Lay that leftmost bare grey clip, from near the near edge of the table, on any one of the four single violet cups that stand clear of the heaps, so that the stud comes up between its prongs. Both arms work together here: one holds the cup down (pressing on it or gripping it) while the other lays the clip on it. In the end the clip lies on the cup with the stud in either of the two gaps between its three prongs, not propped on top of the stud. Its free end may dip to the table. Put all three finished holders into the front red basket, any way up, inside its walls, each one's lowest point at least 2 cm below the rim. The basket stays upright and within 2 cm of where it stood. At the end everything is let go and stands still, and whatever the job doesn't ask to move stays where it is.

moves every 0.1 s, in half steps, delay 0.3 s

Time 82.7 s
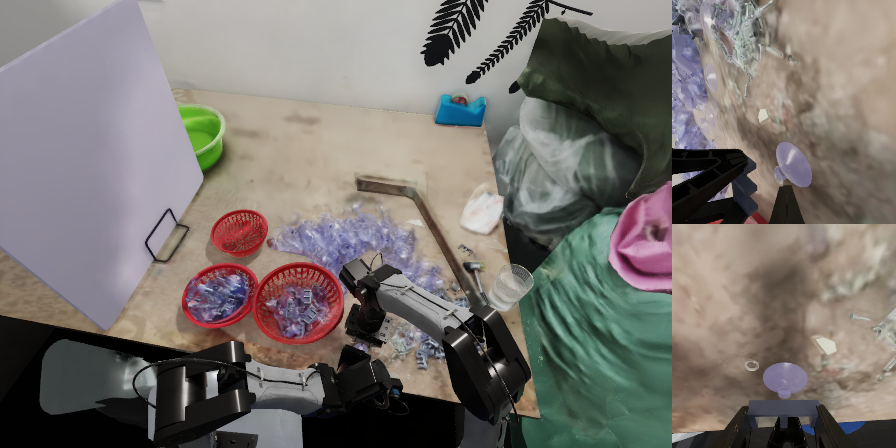C551 R518713324492599490593504464041 L517717318527570567477572434000

R511516487495500494500 L500504502
R512516485493500495500
R515514486493500495500
R513512487495500494500
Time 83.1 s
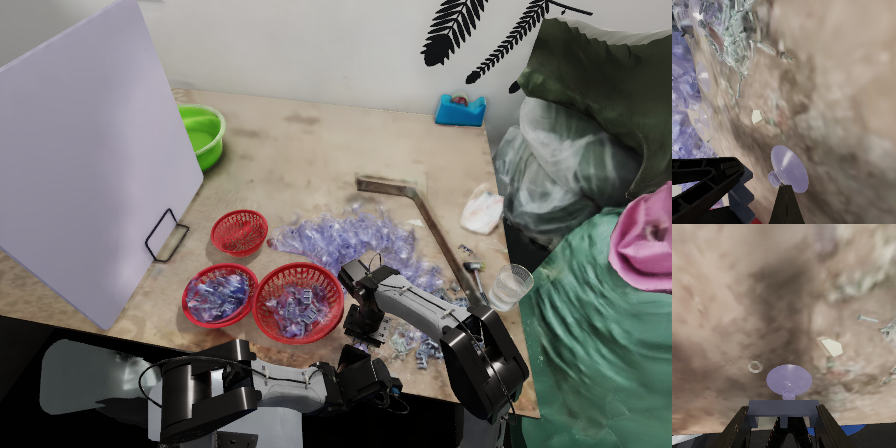C551 R517713324491599491593505464041 L516718319526570566476571434000

R513510487496500496500
R513510487496500496500
R513510487496500496500
R513510487496500496500
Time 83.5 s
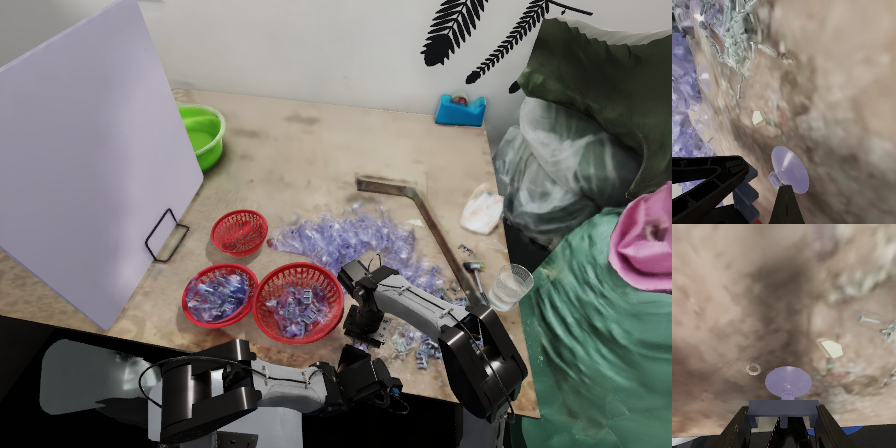C551 R518714324492599490593504464041 L517718319526570566476571434000

R513510487496500496500
R513510487496500496500
R509506491
R506502497
R504500498
R504500498
R504500498
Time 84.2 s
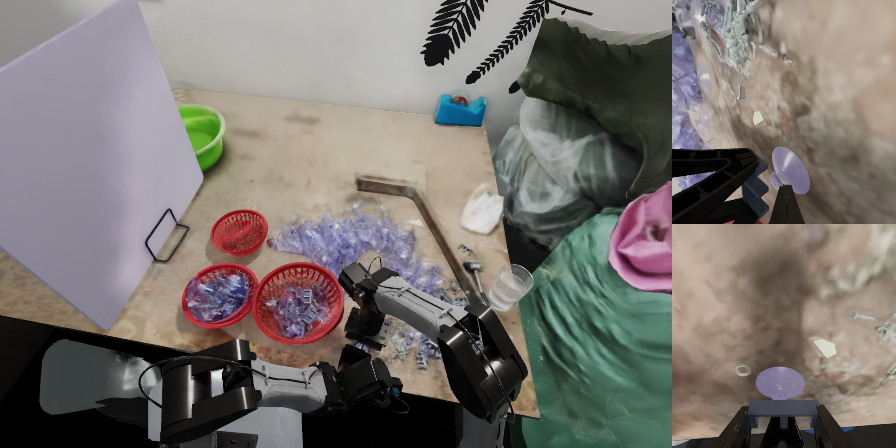C551 R519715323493599488593502464041 L517718319527570566477572434000

R504500498
R504500498
R504500498
R504500498
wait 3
L498506500
L496514498498500504500
L494514499
L492518497499500506500
L492518497499500506500
L494516497499500506500
L492518497499500506500
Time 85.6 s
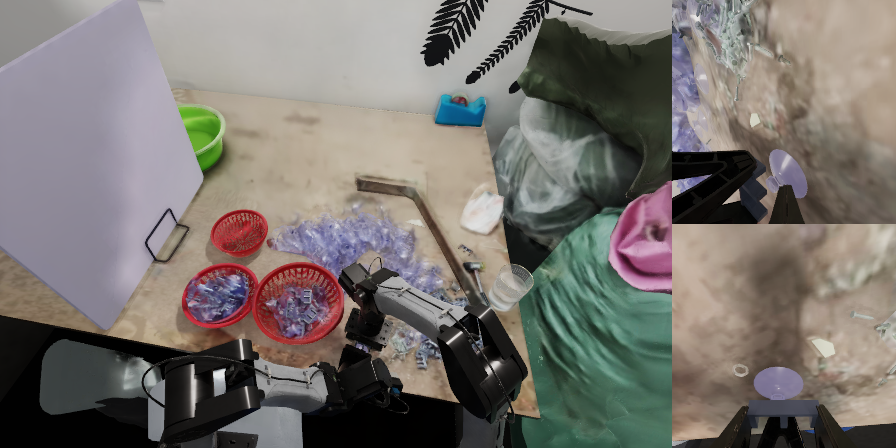C551 R519715323493599488593502464041 L517719319526570566476571434000

L492518497499500506500
L492518497499500506500
L500500500500500500500
hold
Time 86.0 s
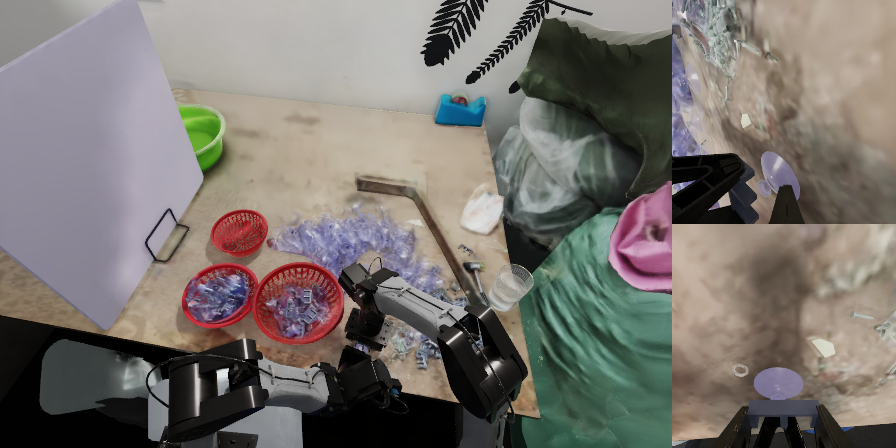C551 R519715323493599488593502464041 L516720319525571566475571434000

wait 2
L498506500
L496510498498500502500
L494510499
L494510497
L494510497
L494510497
L494510497
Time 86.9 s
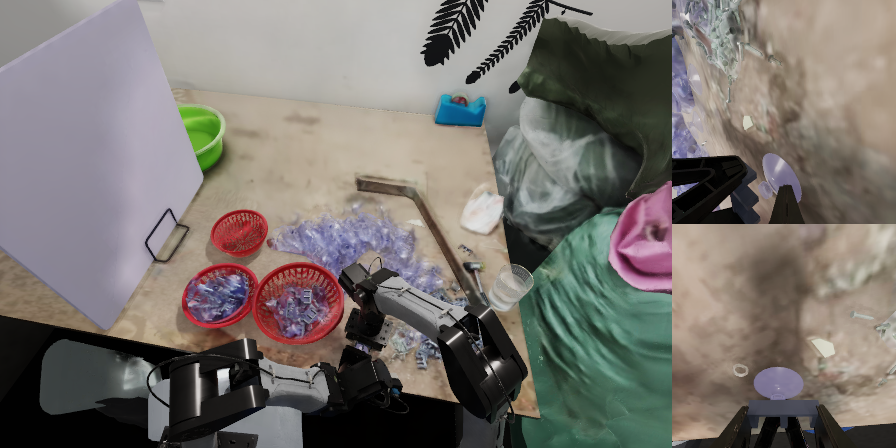C551 R519715323493599488593502464041 L517720319526571566476571434000

L494510497
L494510497
L494510499
L494510499
L494508499
L494508499
L494508499
L494508499
L494508499
L494508499
L494508499
L494508499
L494508499
R502500500 L496506498
R504500500 L496506498
L496506498
R502502500 L496506498
L496506498
L496506498
L496506498
L496506498
L496506498
L496506498
L496506498
L496506498
R500506500498500498500 L496506498
R502512498496500496500 L496506498
R502512498 L496506498
R502518496496500496500 L496506498
R504522496493500495500 L496506498
R504524496493500495500 L496506498
R505528493491500493500 L496506498
R505534491489500493500 L496506498
R505534493489502493500 L496506498
R507534491489502493500 L496506498
R505534491489500493500 L496506498
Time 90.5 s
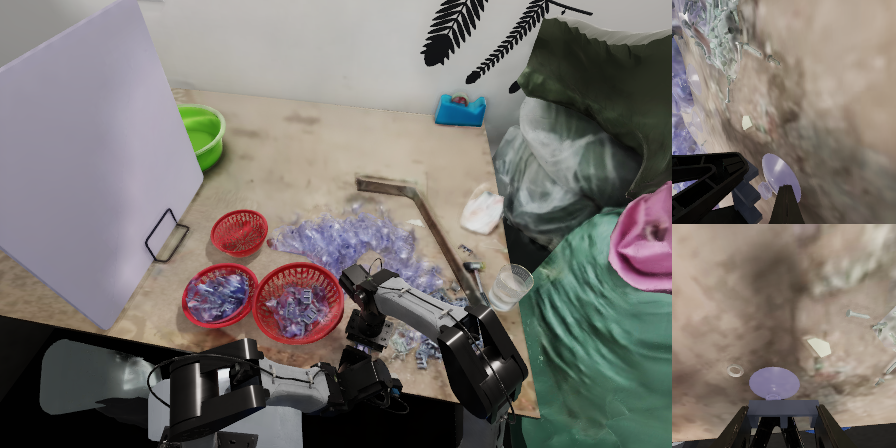C551 R519716322494599487593501464041 L517720319525571566476571434000

R505532491489500493500 L496506498
R505536489489500491500 L496506498
R507536489489500491500 L496506498
R507532491489500493500 L496506498
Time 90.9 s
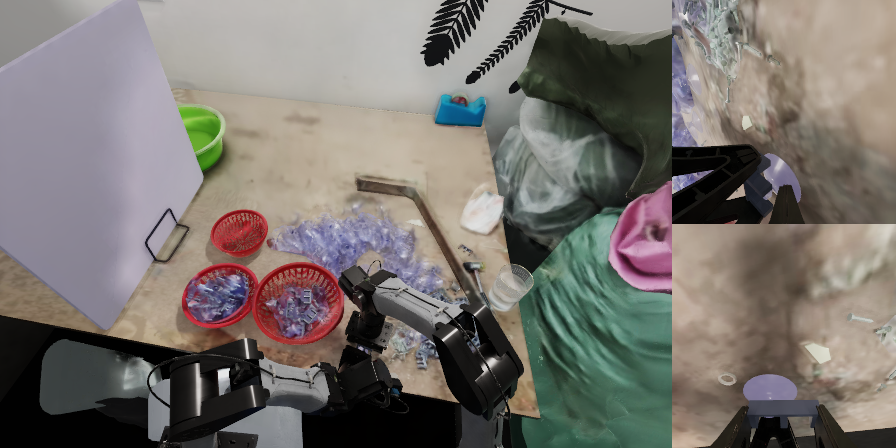C551 R520718321496599485593498464041 L517720319525571566476571434000

R507532491489502493500 L496506498
R507534489489502493500 L496506498
R505536487487500493500 L496506498
R500500500500500500500 L496506498
